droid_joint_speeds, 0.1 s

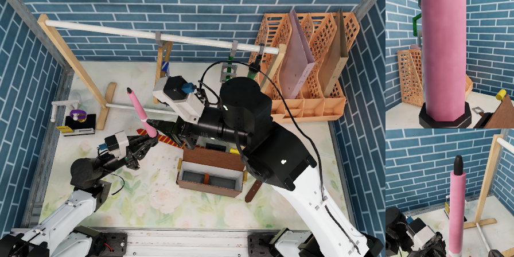R joints 44 93 117 -41 -28 -8, 267 54 493, 31 92 -25, 95 -32 2, 50. L joints -16 73 24 66 44 -13, 285 98 291, 46 -86 22, -88 -47 1, 13. Camera 53 -17 922, 38 0 -92, 1 -100 0

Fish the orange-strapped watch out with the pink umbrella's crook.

[0.10, 0.36, 0.28, 0.03, -0.01, 0.01, 0.46, 0.00, 0.00, 0.00, 0.00, 0.00, 0.00, 1.00]
